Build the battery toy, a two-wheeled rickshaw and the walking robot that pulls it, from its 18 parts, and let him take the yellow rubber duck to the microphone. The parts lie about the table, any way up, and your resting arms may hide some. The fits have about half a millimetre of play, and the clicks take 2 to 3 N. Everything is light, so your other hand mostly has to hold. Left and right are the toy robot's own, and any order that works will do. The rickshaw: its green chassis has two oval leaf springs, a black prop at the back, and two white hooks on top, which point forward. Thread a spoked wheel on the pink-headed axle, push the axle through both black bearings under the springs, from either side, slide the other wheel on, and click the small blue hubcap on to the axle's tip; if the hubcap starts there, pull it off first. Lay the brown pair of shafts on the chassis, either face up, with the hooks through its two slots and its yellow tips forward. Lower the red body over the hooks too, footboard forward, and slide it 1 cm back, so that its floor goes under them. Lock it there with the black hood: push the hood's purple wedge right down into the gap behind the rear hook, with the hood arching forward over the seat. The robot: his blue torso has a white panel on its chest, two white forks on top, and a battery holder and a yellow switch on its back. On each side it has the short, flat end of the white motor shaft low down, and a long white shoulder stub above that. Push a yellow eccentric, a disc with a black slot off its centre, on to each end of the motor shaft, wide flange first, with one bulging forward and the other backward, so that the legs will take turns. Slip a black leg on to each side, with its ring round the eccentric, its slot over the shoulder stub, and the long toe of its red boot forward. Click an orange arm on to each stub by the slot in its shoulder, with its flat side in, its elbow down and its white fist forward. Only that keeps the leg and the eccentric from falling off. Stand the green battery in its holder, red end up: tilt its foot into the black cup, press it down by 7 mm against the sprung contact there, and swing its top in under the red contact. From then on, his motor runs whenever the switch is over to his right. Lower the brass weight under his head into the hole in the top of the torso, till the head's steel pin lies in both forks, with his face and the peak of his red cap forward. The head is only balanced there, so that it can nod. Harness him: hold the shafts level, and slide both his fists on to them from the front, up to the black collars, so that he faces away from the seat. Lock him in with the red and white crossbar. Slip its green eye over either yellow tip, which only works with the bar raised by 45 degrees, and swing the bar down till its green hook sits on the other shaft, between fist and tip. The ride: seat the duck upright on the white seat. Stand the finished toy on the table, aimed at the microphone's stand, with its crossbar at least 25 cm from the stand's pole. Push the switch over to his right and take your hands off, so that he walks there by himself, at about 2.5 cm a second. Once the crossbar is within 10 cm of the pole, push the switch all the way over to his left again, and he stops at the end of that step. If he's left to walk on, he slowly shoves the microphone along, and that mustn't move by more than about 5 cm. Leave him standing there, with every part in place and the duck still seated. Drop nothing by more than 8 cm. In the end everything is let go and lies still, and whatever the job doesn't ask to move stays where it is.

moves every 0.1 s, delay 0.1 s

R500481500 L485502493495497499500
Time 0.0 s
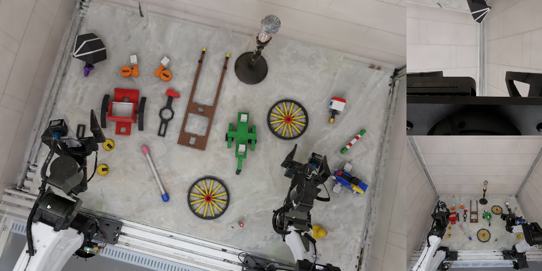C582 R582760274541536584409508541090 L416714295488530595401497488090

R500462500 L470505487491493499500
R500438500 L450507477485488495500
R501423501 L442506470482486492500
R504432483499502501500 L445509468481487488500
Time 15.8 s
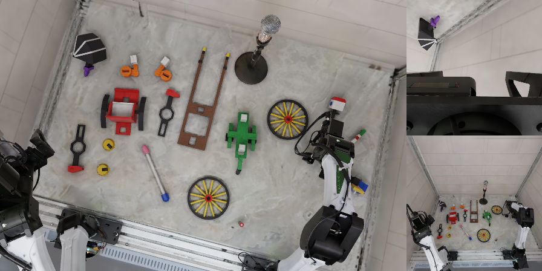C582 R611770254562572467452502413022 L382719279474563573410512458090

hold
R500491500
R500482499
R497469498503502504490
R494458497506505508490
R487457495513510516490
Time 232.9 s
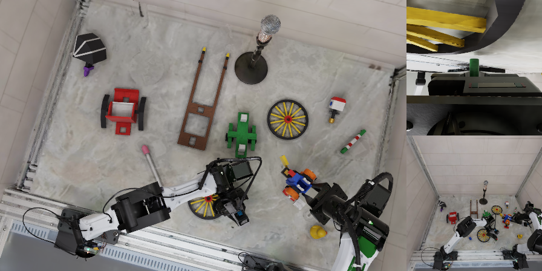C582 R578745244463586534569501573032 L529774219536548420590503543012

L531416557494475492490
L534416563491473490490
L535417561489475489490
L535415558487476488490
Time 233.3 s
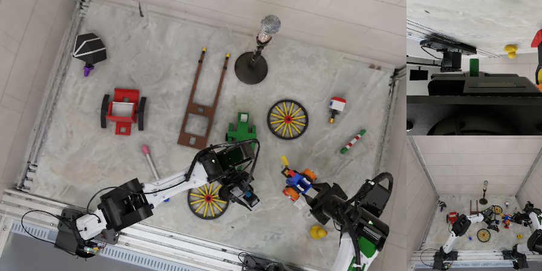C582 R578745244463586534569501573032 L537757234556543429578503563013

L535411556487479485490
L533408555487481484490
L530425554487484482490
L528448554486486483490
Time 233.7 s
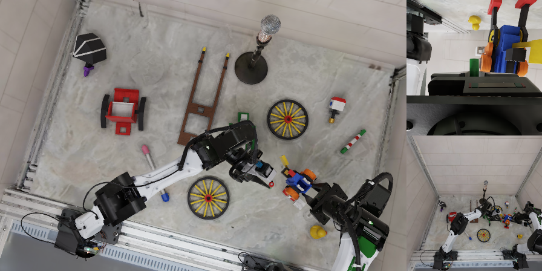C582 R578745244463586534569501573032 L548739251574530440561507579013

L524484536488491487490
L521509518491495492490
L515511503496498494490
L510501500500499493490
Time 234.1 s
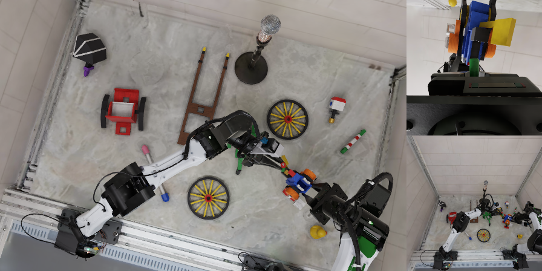C582 R578745244463586534569501573032 L555738262582517445553513584013

L507490499503499492490
L505487500503499492490
L503488503503498494490
L502490504502498495490
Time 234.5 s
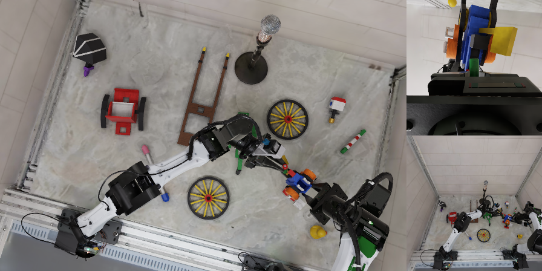C582 R578745244463586534569501573032 L556739261582515444554513583013

L502491504502498495490
L502492504502498495490
L502492504502498495490
L501493504502498496490
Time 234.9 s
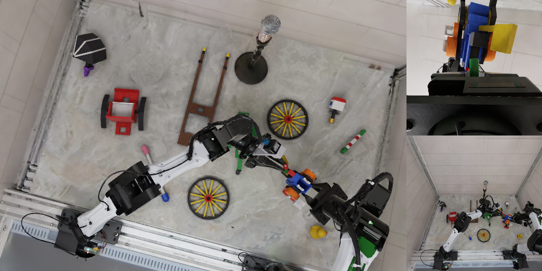C582 R578745244463586534569501573032 L557739261582514445554512583013

L501494504502498496490
L501494503502498496490
L501494504502498496490
L501494504502498496490
L501494503502498497490
L501494503502498497490
L501494504502498497490
L501494503502498496490
L501494503502498497490
L501494503502498497490
L501494503502498496490
L501494503502498497490
L501494503502498496490
L501494503502498497490
L501494503502499496490
L501494503502499497490
L501494503502499497490
R500503500 L502499502502499496490
R500507500 L503505501501499495490
R500507500 L503504501501499495490
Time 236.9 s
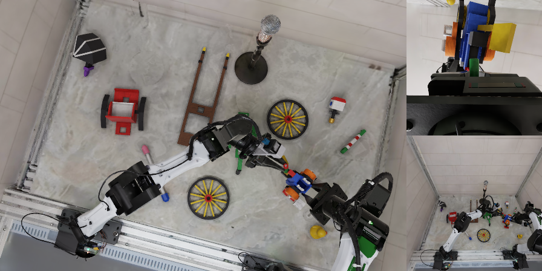C582 R577745244462586534569501573032 L557739261582514445554512583013

R501504501 L502506499501499495490
R502500503 L502505499501498495490
R502499503 L502504499501498495490
R502500502 L502502500501498496490
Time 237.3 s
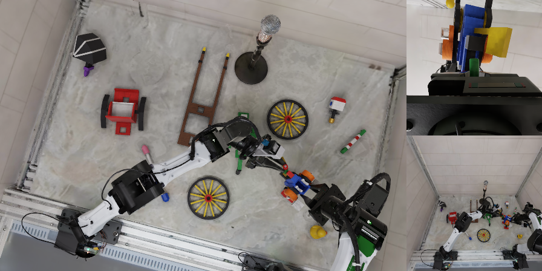C582 R577747244462586533569502573032 L558743260582512445554512583013

R502501502 L501502501501498496490
R501503502 L501502501501498496490
R501505502 L502504501501498495490
R501506501501500500490 L502506501501498496490
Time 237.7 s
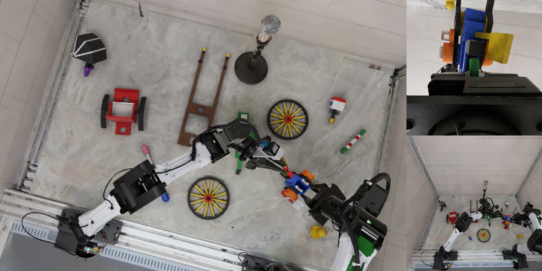C582 R577747244462586533569502573032 L558744260583512445554511583013

R502503502 L501504501501498496490
R502501502 L501499501501498496490
R502500503 L500496502501498496490
R501500502 L501495502502498496490
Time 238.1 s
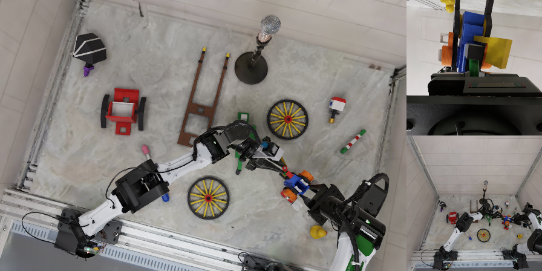C582 R577748243462586533569503573032 L558747260583511445554512583013

R501500502 L500496502502498497490
R501500502 L500496502501498497490
R501500502 L500496502501499497490
R501500502 L500496502501499497490
R501500502 L500496502502498497490
L500496502502498497490
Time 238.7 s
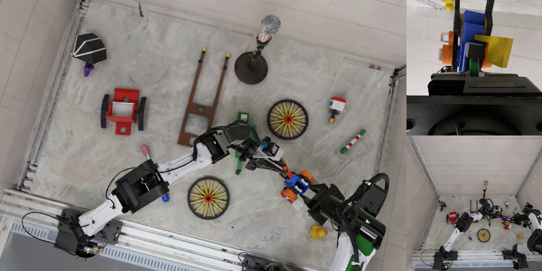C582 R577748243462586533569502573032 L558746260583511445554512583013

L500496502502498497490
L500497502501499497490
L500496502501499497490
L500496502501499497490
L500497502501498497490
L500497502501498497490
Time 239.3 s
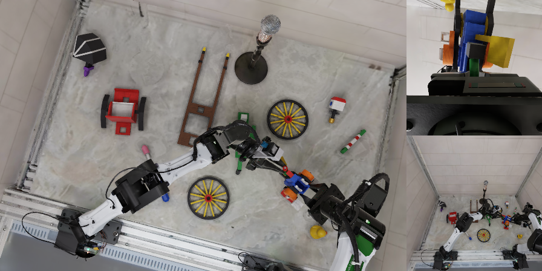C582 R577748244462586534569502573032 L558746260583510445554511583013

L500498502
L500497502
L500497501
L500497501
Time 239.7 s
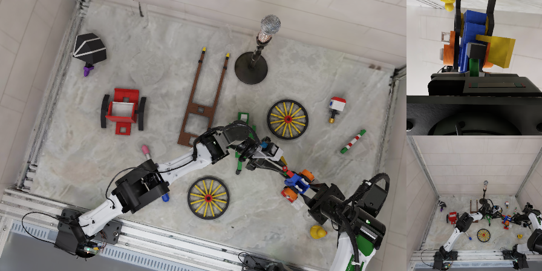C582 R577748244462586534569501573032 L558746260583510445554510583013

L500497501
L500497501
L500497501
L500497501
L500497501
L500497501
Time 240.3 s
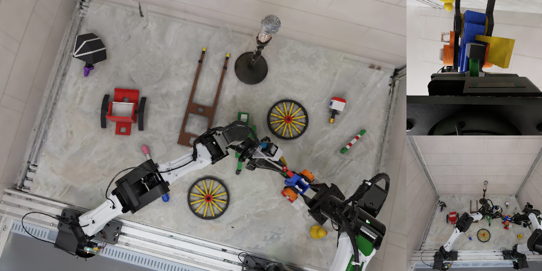C582 R577748244462586534569501573032 L558746260583509446554510584013

L500497501
L500498501
hold
hold
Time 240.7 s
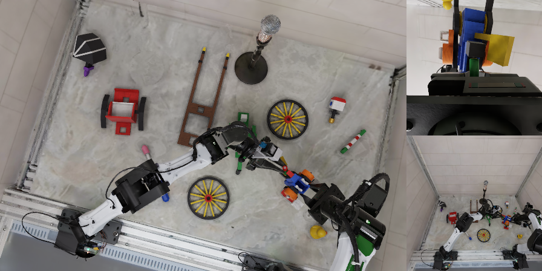C582 R577748244462586534569501573032 L558746260584509446553509584013

hold
L500501500
L501503499501500501490
L501504498
L501506498
L501510497502501503490
L501514496502501505490
L501517496503500507490
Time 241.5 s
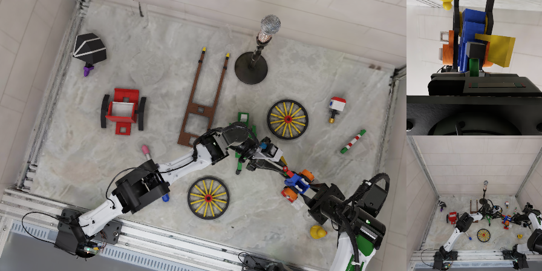C582 R577748244462586534569501573032 L558747259584509446553509584013

L502518496503500508490
L502520496502500510490
L501523495501500512490
L501526494501500513490
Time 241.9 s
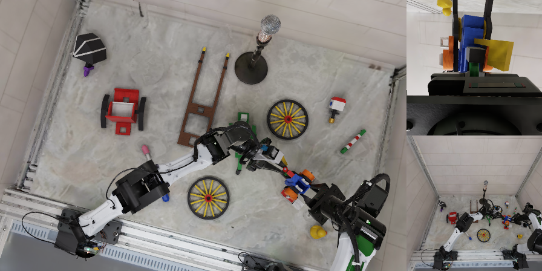C582 R578748244462586534569501572032 L559748259583512446554506584013

L500528493500499514490
L499526492500500514490
L499529492499499515490
L499532491499499516490
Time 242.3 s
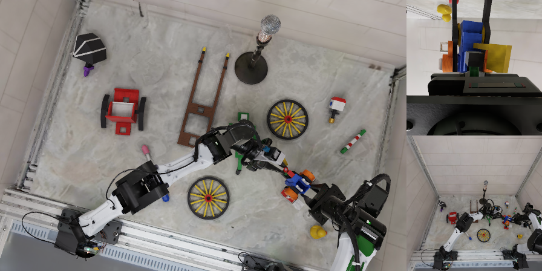C582 R578748244462586535569502572032 L559749259582517446554505584013

L498535491499499517490
L498535491498498516490
L498534491498498516490
L498534491497498515490
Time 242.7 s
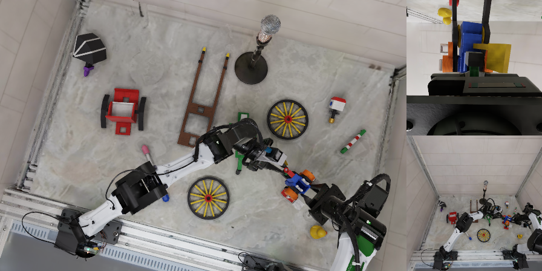C582 R578748244462586535569502572032 L559749259582520446554504584013

L498534491497498515490
L498534491497498514490
L498534491497498514490
L498534491496498514490
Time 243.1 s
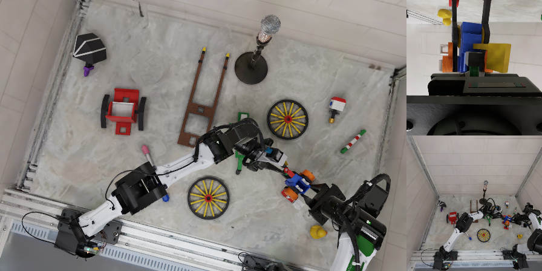C582 R578748244462586535569502572032 L559749259582521446554504584013

L498534491496498514490
L498534491496498514490
L498534491496498514490
L498535491496498514490
L498535491496498514490
L498534491499498516490
L498534491501497518490
L498533492503497520490
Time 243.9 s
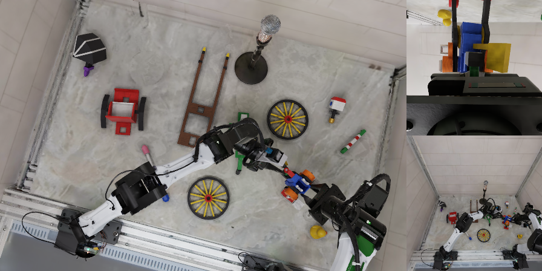C582 R578748244462586535569502572032 L560749259581522446555503584013

L498533492505497521490
L498532492506497521490
L497532493507497520490
L497531493508497519490
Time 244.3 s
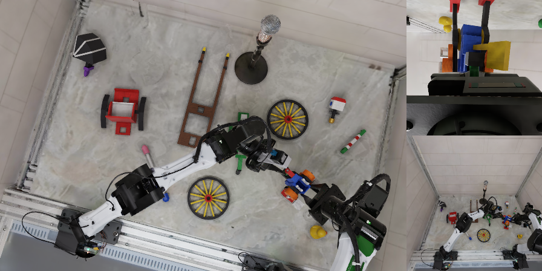C582 R578748244462586535569502572032 L560749259579531447554504584013

L497530494508497519490
L496530494508497519490
L496530494508498518490
L495530495506499515490
